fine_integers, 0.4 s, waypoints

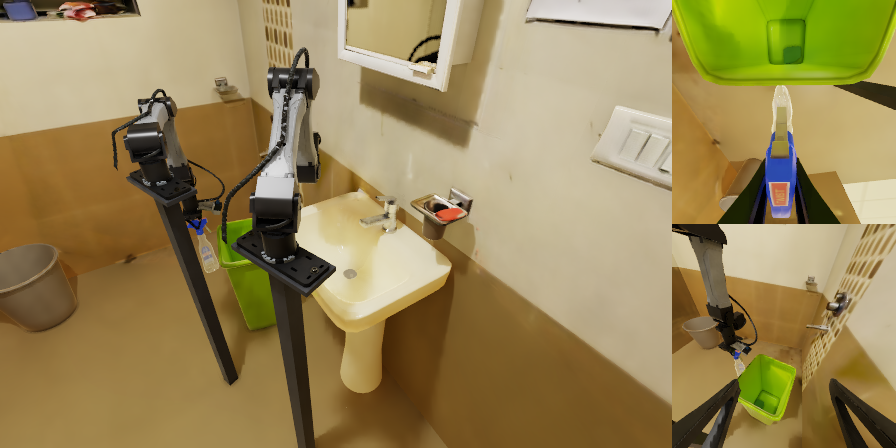R 350 141 155, 22 95 -21, 97 -20 13, 92. L 186 506 -189, 2 2 -100, -55 -83 -3, 25. Camera -319 -622 638, 63 50 -60, 62 -78 0
34995,14058,15545,-14827,-13493,-13371,9230,18589,50643,-18947,-29818,9040,-239,2485

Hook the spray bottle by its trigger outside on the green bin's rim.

34996,14059,15552,-14809,-13494,-13395,9320,18100,48609,-21818,-30177,8918,147,0
